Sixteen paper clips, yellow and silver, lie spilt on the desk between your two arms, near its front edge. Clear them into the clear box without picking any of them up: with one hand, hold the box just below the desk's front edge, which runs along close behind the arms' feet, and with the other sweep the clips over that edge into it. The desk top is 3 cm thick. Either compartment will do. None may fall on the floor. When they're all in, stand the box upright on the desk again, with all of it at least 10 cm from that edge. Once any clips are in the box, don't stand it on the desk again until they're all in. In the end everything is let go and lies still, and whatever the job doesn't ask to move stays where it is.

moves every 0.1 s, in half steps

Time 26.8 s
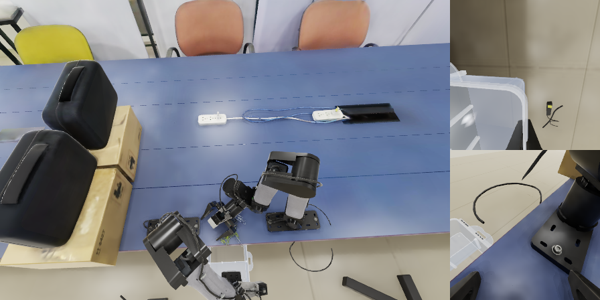C558 R482704288427540445436485575092 L505725246513598517504517401002

R541520426510474493500 L528500502
R543518425510472493500 L537500501
R548518430510472493500 L543500498
R551518433508470493500 L543502498
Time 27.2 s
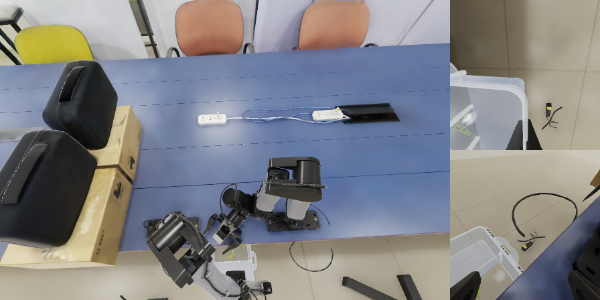C558 R487704276436540434424484563092 L510725247513598516504516401002

R551516442508472493500 L540502499
R552516445508470493500 L539502500
R545492459505478494500 L527502504
R532466473503486497500 L514502504
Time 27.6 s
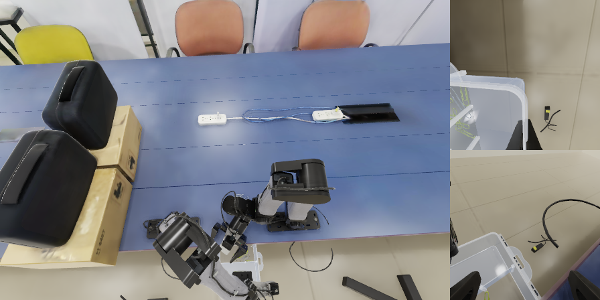C558 R492703269445542428417484554092 L515725246514598515504515401002

R523440502503494499500 L505502504
R523434522503496495500 L503502503
R523438537503496488500 L503502503
R531450552506506478500 L503502503
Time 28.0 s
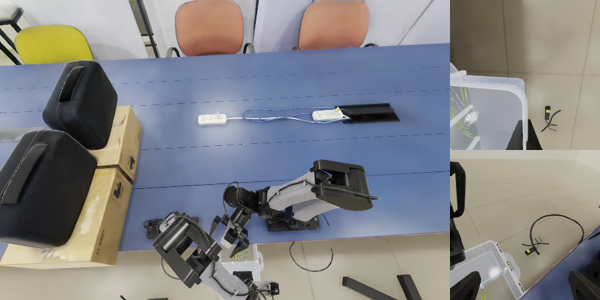C558 R492690274442541430419479555092 L515725246514598515504515401002

R550466554506514468500 L503502503
R558486537504512467500 L503502503
R559498534504516462500 L502502505
R559506540507522461500 L500502504
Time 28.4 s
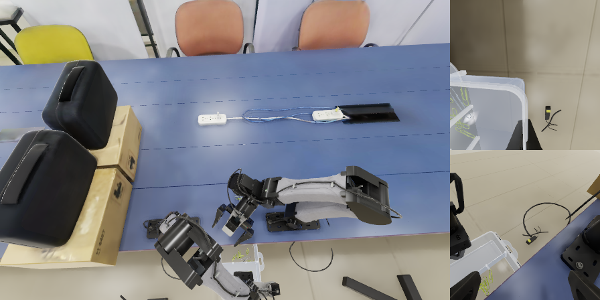C558 R497686282440548436423488563092 L515725246513598516504516401002

R557502553511530461500 L499500506
R557498559516534461500
R557500559517534459500
R559504558516534457500
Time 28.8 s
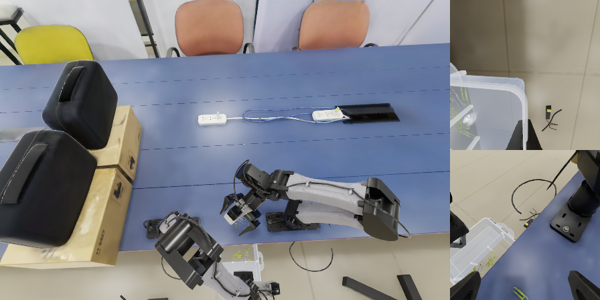C558 R502685291437558448433494574092 L515725246513598517504516401002

R561506559516534457500
R563504560515534458500
R564500558517534459500
R565498556517534459500
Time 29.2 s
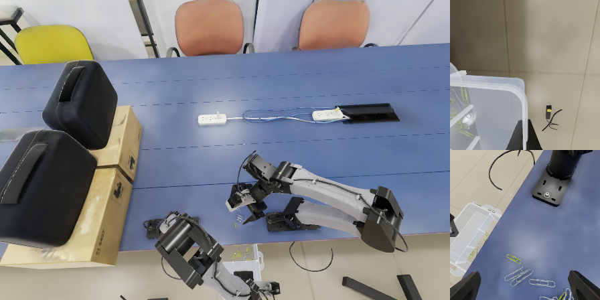C558 R509685302440572466452501588092 L515725247513598517504517401002

R552498535512522468500
R550498534512520470500
R548498531511520472500
R546494534511520472500
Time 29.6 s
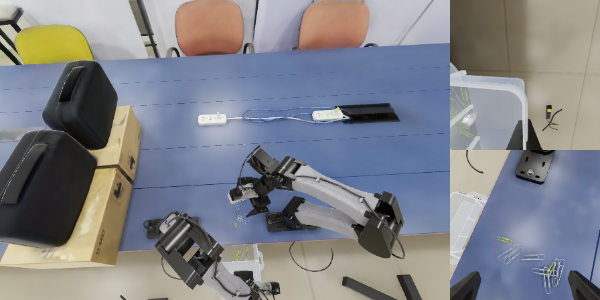C558 R513685309444580477463501593092 L515725247513598517504517401002

R538494522509516476500
R536496519506514477500
R535498516506514478500
R534496518505514480500
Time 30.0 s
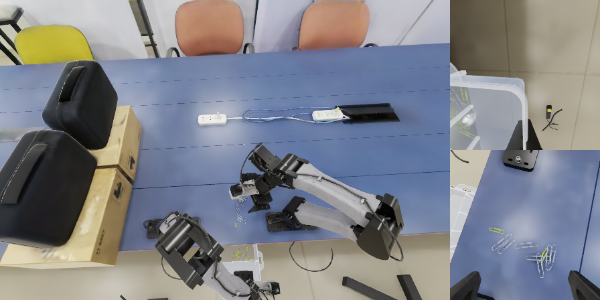C558 R516684312448584483469500595092 L515725247513598517504517401002

R532494517504512482500
R530492516504512482500
R529492513504512482500
R528494511504510482500
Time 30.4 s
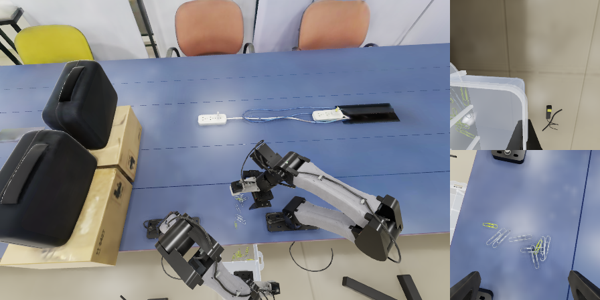C558 R518684315450586488474499597092 L515725247513598517504517401002

R525494507502508486500
R522494504501506487500
R520494500502504490500
R519494498502502490500
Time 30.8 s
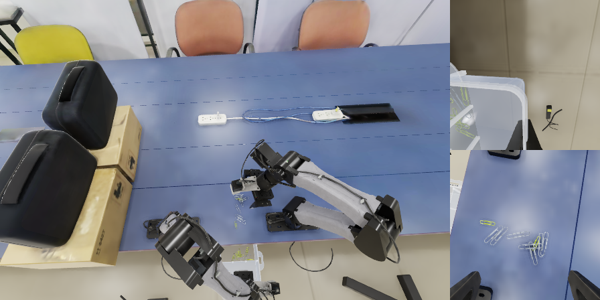C558 R519684316452587489476499597092 L515725247513598517504517401002

R519494498502502490500
R519494498501502489500
R517494497501502489500
R517494497501502489500
R517492497502502490500
R517492497502502490500
R517492497502502492500
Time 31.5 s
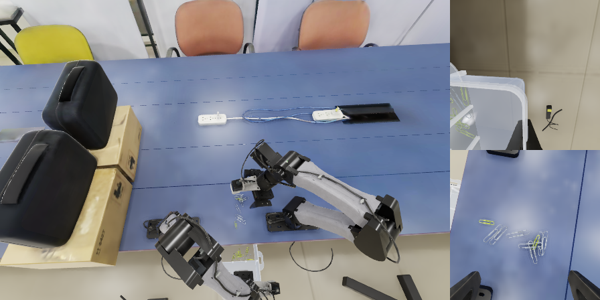C558 R519684316452587489477499597092 L515725247513598517504517401002

R517492497502502492500
R517492497502502492500
R517494497500500491500
R512498512504504502500 L509500500
R507502528505508513500 L520500500
R502508538505510527500 L529500500
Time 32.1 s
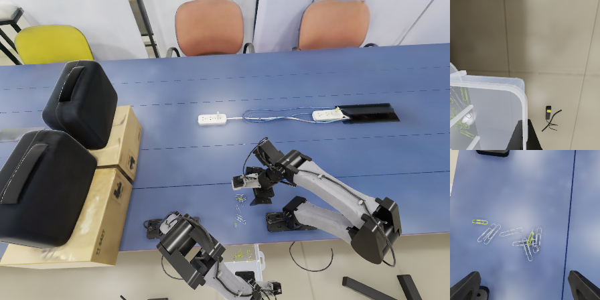C558 R520685320450586493484499599092 L517725247513598517504516401002

R492514541507506536500 L532500502
R483508543511504543500 L527500504
R475500546516502547500 L524500505
R472498551518500548500 L512500503
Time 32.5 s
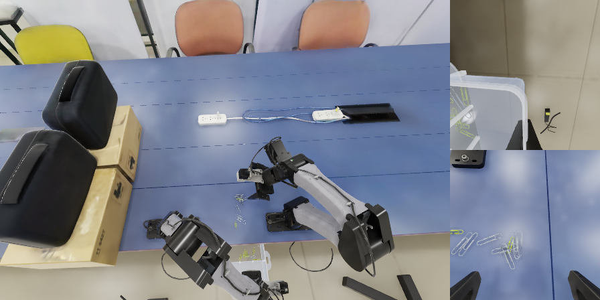C558 R520689328434575500495495600092 L523725247513598516505516401002

R471500553518502548500 L504500502
R470502555520502549500
R470504555520504549500
R473506554520504547500
